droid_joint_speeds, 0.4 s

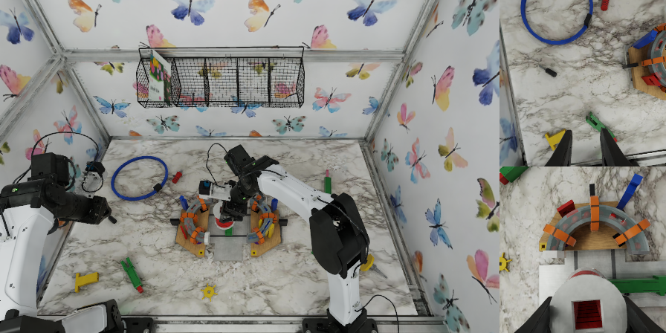R joints 37 113 93 -52 -24 -46, 308 19 138, -2 51 -86, 100 -4 -4, 66. L joints 14 68 72 -72 10 21, 249 336 234, 41 -7 -91, -17 -99 0, 29. Camera -122 -60 883, 63 0 -78, 0 -100 0

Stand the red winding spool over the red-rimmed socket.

[-0.03, 0.06, -0.04, 0.08, 0.03, -0.06, 0.74, 0.00, 0.00, 0.00, 0.00, 0.00, 0.00, 0.69]
